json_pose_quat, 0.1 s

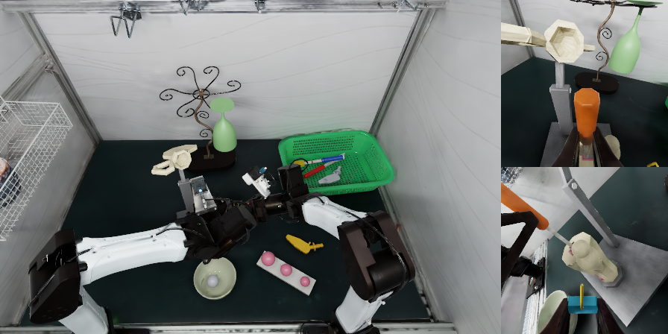R 311 -35 156, 5 93 -36, 74 -28 -61, 27. L 310 60 222, 92 29 -28, 32 -95 6, 16. Camera -140 -65 878, 65 0 -76, -1 -100 0
{"right": {"position": [0.311, -0.035, 0.156], "rotation": [0.508, -0.759, -0.323, -0.250], "gripper": 0.027}, "left": {"position": [0.310, 0.060, 0.222], "rotation": [0.072, -0.786, -0.148, -0.597], "gripper": 0.016}}

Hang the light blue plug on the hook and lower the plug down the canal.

{"right": {"rotation": [0.508, -0.759, -0.322, -0.249], "gripper": 0.000}, "left": {"position": [0.315, 0.050, 0.221], "rotation": [0.073, -0.785, -0.145, -0.597], "gripper": 0.000}}
